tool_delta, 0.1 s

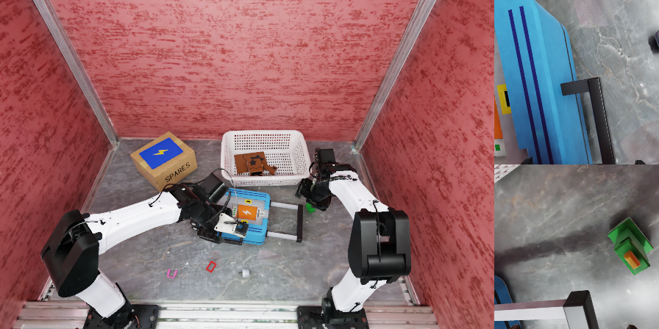R 219 775 487, -17 95 26, 88 27 -39, 57. L -57 763 363, 41 91 6, -33 21 -92, 55. Camera 882, 1 77 64, 100 -1 0

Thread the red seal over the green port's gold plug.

R515512508485500508501 L495529499504493511501
